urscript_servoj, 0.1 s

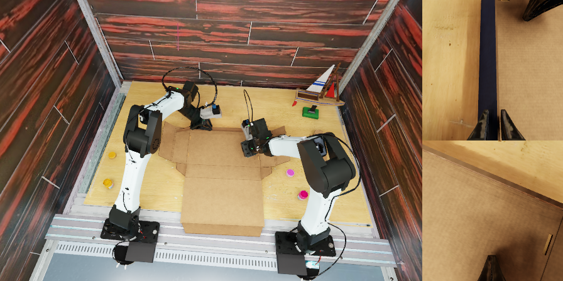R joints 26 109 57 -5 0 0, 388 -114 17, 48 23 -85, 44 -90 0, 0. L joints -17 137 111 -51 38 67, 454 58 54, -2 -65 -76, -100 -2 4, 14. Camera -159 16 883, 55 3 -84, 7 -100 1
servoj([0.4501, 1.8977, 0.9864, -0.0864, -0.0001, 0.0023]) # right
rq_move(255) # right
servoj([-0.2967, 2.3927, 1.9456, -0.8923, 0.6712, 1.1657]) # left
rq_move(216) # left

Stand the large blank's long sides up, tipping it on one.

servoj([0.4466, 1.9208, 0.9610, -0.1243, -0.0017, -0.0009]) # right
servoj([-0.2859, 2.4020, 1.9231, -0.8268, 0.6890, 1.1626]) # left
rq_move(219) # left
